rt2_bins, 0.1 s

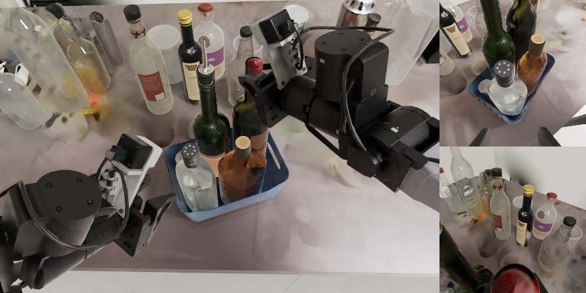R 371 -31 314, 72 61 -33, 64 -76 0, 27. L 194 113 264, 66 -48 -58, -59 -81 -1, 47. Camera 3 0 701, 52 4 -85, 1 -100 -4

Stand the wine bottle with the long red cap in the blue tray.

0 128 128 126 129 127 128 255 128 128 128 128 128 128 123
